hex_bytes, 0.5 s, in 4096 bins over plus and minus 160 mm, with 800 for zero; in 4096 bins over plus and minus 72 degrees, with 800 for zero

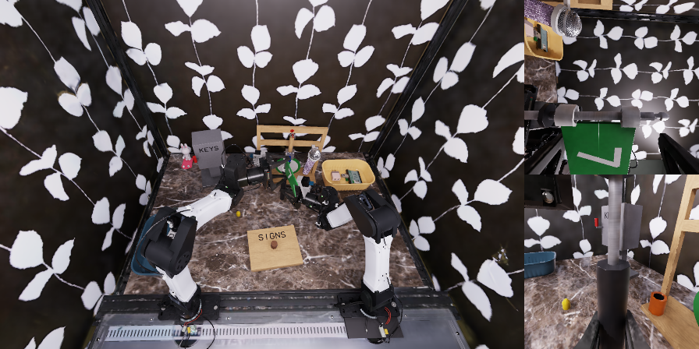R 101 730 535, -91 -7 41, 41 0 91, 22. L 91 569 507, 96 -2 28, -3 -100 3, 92. Camera 873, 1 77 64, 100 -1 0

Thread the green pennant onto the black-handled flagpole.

800800800800800800E7880374980C7E281181A06B
